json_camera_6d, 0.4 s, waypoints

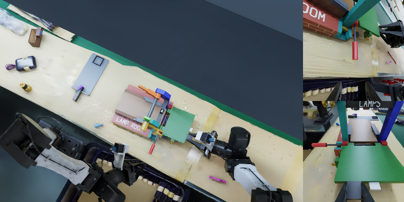R 155 145 988, -86 -26 44, 40 -88 25, 22. L -46 240 962, 73 -26 63, 67 11 -73, 40. Camera 1053, 0 -27 -96
{"right": {"position": [0.155, 0.145, 0.988], "rotation": [-0.322, -0.390, -0.863, 0.400, -0.882, 0.249], "gripper": 0.022}, "left": {"position": [-0.046, 0.240, 0.962], "rotation": [-0.120, -0.960, -0.253, 0.670, 0.110, -0.734], "gripper": 0.040}}

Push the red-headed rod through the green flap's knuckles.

{"right": {"position": [0.155, 0.145, 0.988], "rotation": [-0.323, -0.389, -0.863, 0.400, -0.882, 0.249], "gripper": 0.000}, "left": {"position": [-0.029, 0.209, 0.968], "rotation": [-0.369, -0.840, -0.397, 0.652, 0.070, -0.755], "gripper": 0.040}}
